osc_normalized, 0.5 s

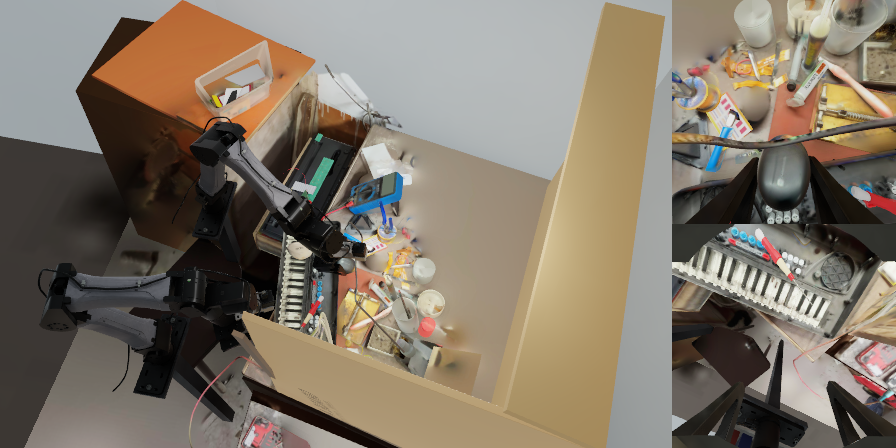R 213 -161 239, 21 12 -97, 50 -87 0, 92. L 427 76 166, 56 3 -83, -6 -100 -8, 52. Camera 504 -511 1355, -9 51 -86, 99 17 0

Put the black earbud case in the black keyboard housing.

[0.000, 0.000, 0.000, 0.000, 0.000, 0.000, -1.00, -0.594, -0.293, -0.070, -0.005, -0.018, 0.104, -0.05]
